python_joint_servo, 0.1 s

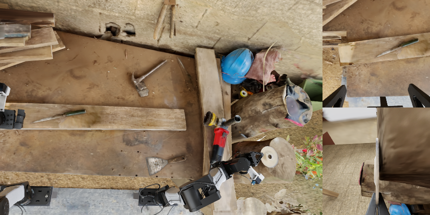R joints -63 90 47 48 7 92, 199 -750 283, 34 -94 10, 9 -7 -99, 3. L joints 12 77 97 -83 6 12, 278 351 305, 48 0 -88, -2 -100 -1, 95. Camera 14 11 1147, 38 -25 -89, 1 -96 28
right.servo_j([-1.103, 1.570, 0.828, 0.839, 0.114, 1.613])
right.gripper.move(0.003)
left.servo_j([0.218, 1.336, 1.701, -1.445, 0.113, 0.207])
left.gripper.move(0.095)

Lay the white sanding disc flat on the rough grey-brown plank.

right.servo_j([-1.103, 1.558, 0.819, 0.872, 0.113, 1.613])
right.gripper.move(0.000)
